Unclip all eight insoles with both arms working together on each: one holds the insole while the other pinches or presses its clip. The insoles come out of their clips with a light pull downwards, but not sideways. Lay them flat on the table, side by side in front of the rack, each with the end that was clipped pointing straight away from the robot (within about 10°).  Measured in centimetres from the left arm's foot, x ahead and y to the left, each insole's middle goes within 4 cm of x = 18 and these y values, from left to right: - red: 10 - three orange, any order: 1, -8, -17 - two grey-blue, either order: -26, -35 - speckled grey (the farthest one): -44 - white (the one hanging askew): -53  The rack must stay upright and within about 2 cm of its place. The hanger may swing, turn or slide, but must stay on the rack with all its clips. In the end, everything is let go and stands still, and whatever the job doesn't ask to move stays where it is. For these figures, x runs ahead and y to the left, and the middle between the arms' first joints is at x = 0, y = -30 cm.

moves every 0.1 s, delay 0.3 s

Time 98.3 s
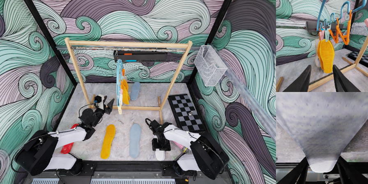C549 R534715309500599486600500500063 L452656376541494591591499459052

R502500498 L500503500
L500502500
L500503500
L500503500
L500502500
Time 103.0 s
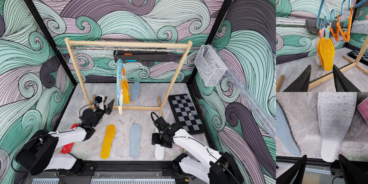C549 R530702317482598510598519489076 L452657376541496591591500459052

R481472532519486509494
R478469535520485510495
R481473530518487509500
R478468534520486510495
R476467536522485510495
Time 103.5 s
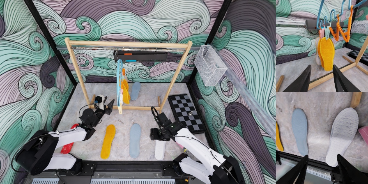C549 R526696325473594521596527504067 L452657376541496591591500459052

R479470531519487509500
R477467534521486509500
R476465536522485510500
R479469532520487509500
R477465535522486510495
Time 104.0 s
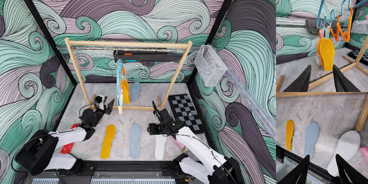C549 R520688335460586533591534523062 L452657376541496591591500459052

R475461536524484511495
R479465532521487509495
R477461534523486510493
R475458536525484511494
R479463531521487510500
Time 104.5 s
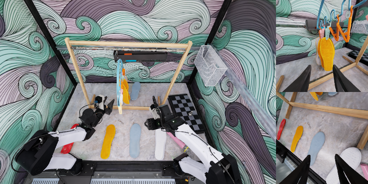C549 R514682345448575540584536540057 L452657376541496591591500459052

R477459532523486510500
R475455534526484511500
R479460529523487510500
R479459530523487510495 L502515496498499501513
R478457530524486510495 L503529492495497501513
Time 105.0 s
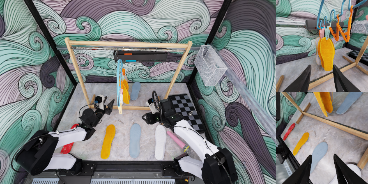C549 R509676353438565544576536554051 L452657376541496591591500459052

R479458531523487510494 L503534492494497502507
R479456533525487511495 L502540493493495502513
R478454534526486511500 L500540494494493501513
R480455532524487511500 L500536494495494500507
R480453534525487511500 L500533496495493500513
